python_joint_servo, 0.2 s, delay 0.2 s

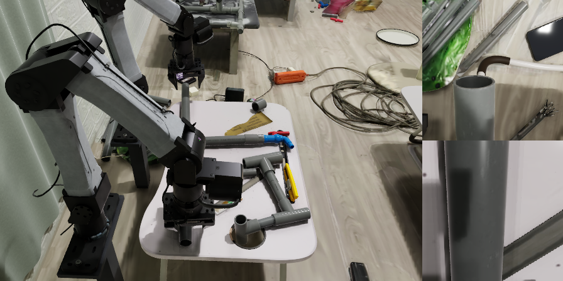R joints -2 86 41 -46 -9 -99, 210 -180 18, -3 17 -99, 99 11 -1, 57. L joints 46 81 41 -42 -6 -50, 155 384 40, 2 17 -99, 99 10 4, 74. Camera 275 -654 653, -3 77 -64, 100 4 0
right.servo_j([-0.042, 1.506, 0.708, -0.811, -0.166, -1.736])
right.gripper.move(0.057)
left.servo_j([0.798, 1.417, 0.720, -0.738, -0.101, -0.872])
left.gripper.move(0.074)

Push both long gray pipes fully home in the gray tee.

right.servo_j([-0.042, 1.506, 0.708, -0.811, -0.166, -1.734])
right.gripper.move(0.058)
left.servo_j([0.795, 1.461, 0.670, -0.687, -0.123, -0.872])
